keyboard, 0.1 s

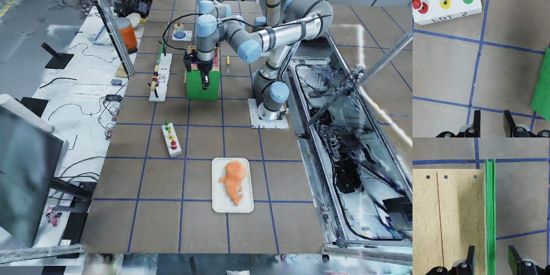R 6 765 944, -1 97 -25, -4 -25 -97, 37. L 11 678 682, -1 100 0, -18 0 98, 28. Camera 1014, 3 87 48, 100 -3 0

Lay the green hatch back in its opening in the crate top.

R> f3 s1 L> x1
